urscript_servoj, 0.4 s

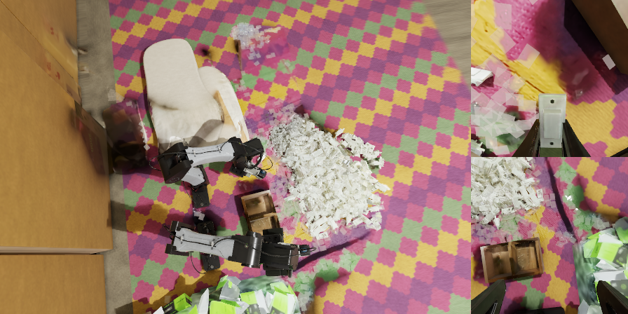R joints -21 75 97 -85 -6 -12, 255 -211 311, 47 -6 -88, -13 -99 -1, 92. L joints 10 74 44 -56 9 48, 210 146 70, 12 -14 -98, -62 -78 4, 22. Camera 107 -188 1292, 6 32 -95, 98 -20 0
servoj([-0.3676, 1.3029, 1.6867, -1.4778, -0.1132, -0.2011]) # right
rq_move(0) # right
servoj([0.1807, 1.2833, 0.7696, -0.9708, 0.1565, 0.8461]) # left
rq_move(194) # left

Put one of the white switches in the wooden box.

servoj([-0.5943, 1.2674, 1.6706, -1.4870, -0.1198, -0.2079]) # right
servoj([-0.0772, 1.2634, 0.8880, -1.0497, 0.1495, 0.7633]) # left
rq_move(255) # left
